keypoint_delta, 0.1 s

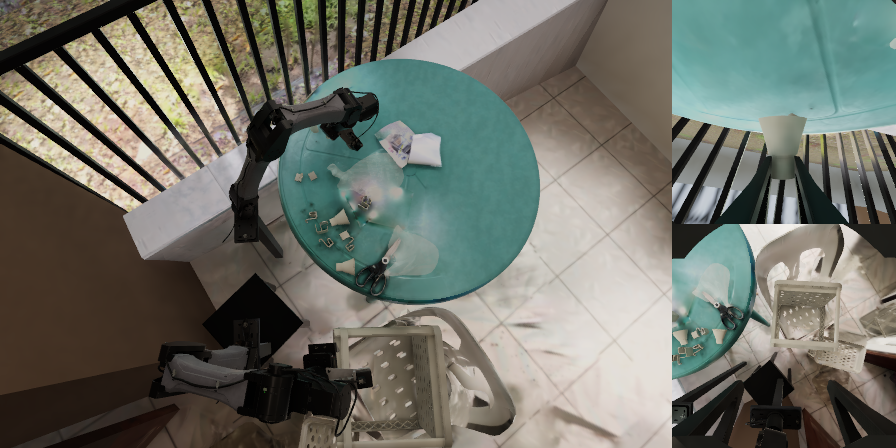R 3 866 -102, 44 90 6, 10 2 -99, 92. L -20 1075 659, -29 86 41, -66 13 -74, 24. Camera 1180, 0 96 28, 100 0 0

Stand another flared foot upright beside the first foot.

R500500500 L502525504480473530451484493
